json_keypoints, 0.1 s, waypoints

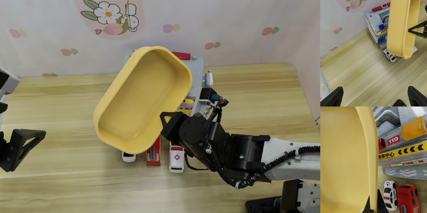R 242 -29 166, 78 44 -43, -10 -60 -79, 2. L 190 243 326, 53 -46 -72, -67 -74 -3, 94. Camera -47 25 752, 48 -7 -88, -14 -99 0
{"right": {"points": [147.5, -82.5, 218.1, 242.7, -22.6, 174.9, 240.6, -36.1, 157.1]}, "left": {"points": [126.3, 298.3, 411.7, 151.4, 201.4, 324.4, 228.0, 285.4, 327.3]}}

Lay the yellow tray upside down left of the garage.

{"right": {"points": [158.5, -48.1, 223.7, 252.4, 24.3, 202.4, 254.1, 14.3, 185.2]}, "left": {"points": [126.2, 297.8, 411.9, 151.5, 201.1, 324.6, 227.8, 285.7, 327.3]}}
